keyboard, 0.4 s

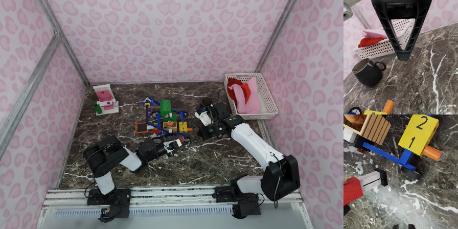R 137 830 439, -48 85 24, 80 31 51, 10. L 44 846 412, 87 7 49, 41 43 -80, 35. Camera 986, 0 83 55, 100 0 0

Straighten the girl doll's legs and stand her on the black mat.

R> d41 r16 s8 e9 z41 L> a1 r9 s33 k4 e11 x35
